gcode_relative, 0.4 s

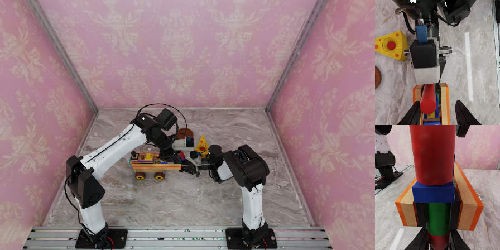R 290 -13 83, -2 100 -9, 100 2 3, 26. L 277 -8 193, -4 -45 -89, -100 5 2, 45. Camera -114 -57 872, 64 1 -77, 0 -100 -1

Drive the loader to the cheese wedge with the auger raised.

T1 G91 G1 X0.0 Y0.1 Z-0.5 A0.1 B-0.2 C-0.1 S15.5
T2 G91 G1 X-0.5 Y0.6 Z1.2 A-0.2 B-0.1 C-0.4 S45.9
